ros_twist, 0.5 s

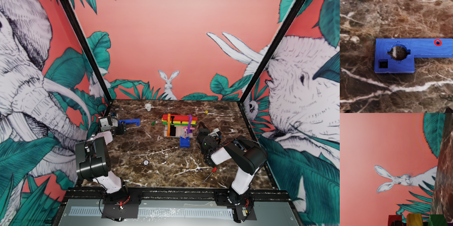R 385 -149 157, 100 1 3, 3 3 -100, 0. L 401 403 73, 70 5 -71, 10 -100 2, 85. Camera -129 56 874, 64 -1 -77, 1 -100 1

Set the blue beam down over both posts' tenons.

right_twist: {linear: {x: 0.000, y: 0.000, z: 0.000}, angular: {x: 0.00, y: 0.00, z: 0.00}}
right_gripper: {position: 0.000}
left_twist: {linear: {x: 0.048, y: 0.007, z: -0.049}, angular: {x: 0.00, y: 0.00, z: 0.00}}
left_gripper: {position: 0.086}
